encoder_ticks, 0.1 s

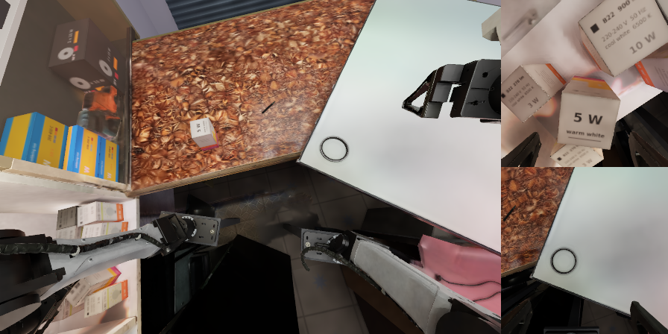R joints -13 78 99 -84 -6 -11, 276 -285 315, 46 -1 -89, -2 -100 0, 93. L joints 133 98 69 -54 12 61, -200 501 88, 6 23 -97, 95 -32 -2, 85. Camera 65 -6 567, 28 10 -95, 12 -99 -7
1898,2932,3169,1094,1985,1925,93,3559,3160,2833,1439,2180,2740,85

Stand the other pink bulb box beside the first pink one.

1898,2932,3169,1094,1985,1925,93,3566,3168,2845,1428,2201,2739,86
